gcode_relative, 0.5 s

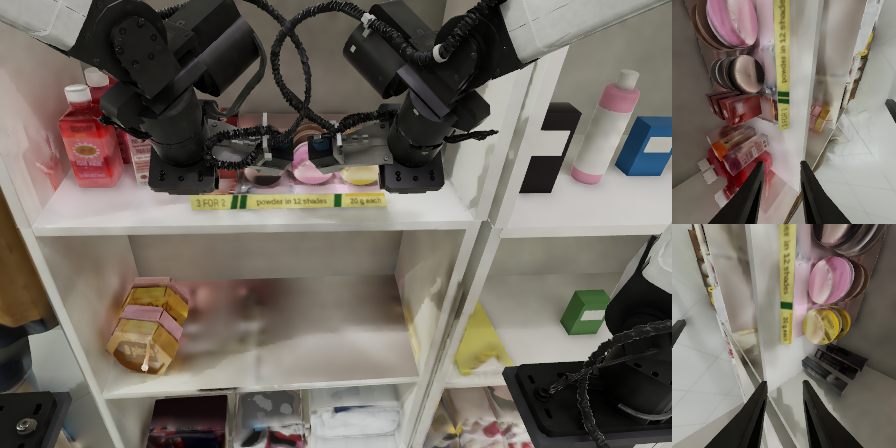R 282 -132 459, 60 0 -80, 80 1 60, 36. L 282 112 462, 61 -1 -79, -79 3 -61, 36. Camera -230 13 769, 79 -11 -60, -10 -99 5

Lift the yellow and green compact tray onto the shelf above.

M2
